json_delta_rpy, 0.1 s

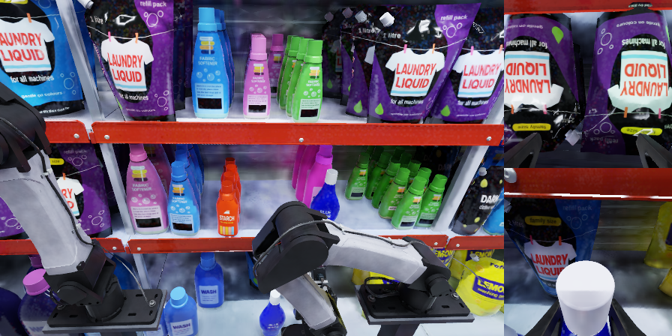R 145 -137 -123, 97 4 -22, 4 -100 0, 45. L 110 588 225, 83 -1 -56, 2 100 0, 92. Camera -326 40 519, 87 -3 -49, -3 -100 1

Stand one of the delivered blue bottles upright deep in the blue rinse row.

{"right": {"position": {"x": -0.7, "y": 4.5, "z": 17.7}, "rotation": {"roll": -0.2, "pitch": 0.1, "yaw": 1.0}, "grip": 0.00}}
